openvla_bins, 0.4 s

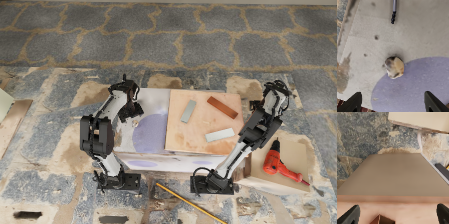R 465 31 982, -1 46 89, -7 89 -46, 94. L -194 34 971, 1 49 87, 88 -41 22, 76. Camera 943, -1 -48 -88

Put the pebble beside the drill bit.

128 128 128 128 128 128 255 127 143 152 127 119 114 207
